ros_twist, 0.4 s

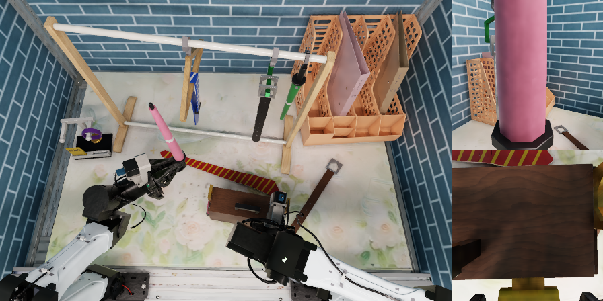R 150 -128 161, 42 -6 -90, -18 -98 -2, 59. L 285 98 291, 46 -86 22, -88 -47 1, 13. Camera 53 -17 922, 38 0 -92, 1 -100 0

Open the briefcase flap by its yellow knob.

right_twist: {linear: {x: -0.001, y: 0.000, z: 0.000}, angular: {x: 0.00, y: 0.00, z: 0.00}}
right_gripper: {position: 0.058}
left_twist: {linear: {x: 0.000, y: 0.000, z: 0.000}, angular: {x: 0.00, y: 0.00, z: 0.00}}
left_gripper: {position: 0.000}
